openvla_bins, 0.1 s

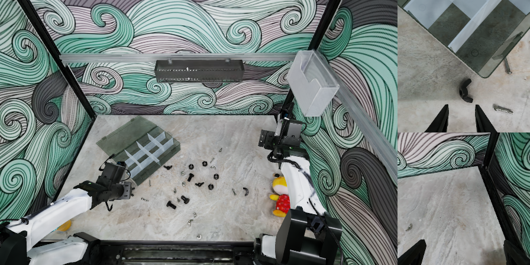R 317 22 808, 15 -19 97, 98 16 -13, 92. L -317 248 848, 4 24 97, 100 0 -4, 32. Camera 866, -1 -64 -76

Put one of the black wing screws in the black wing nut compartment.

129 127 127 128 128 128 255 129 130 129 127 128 128 85
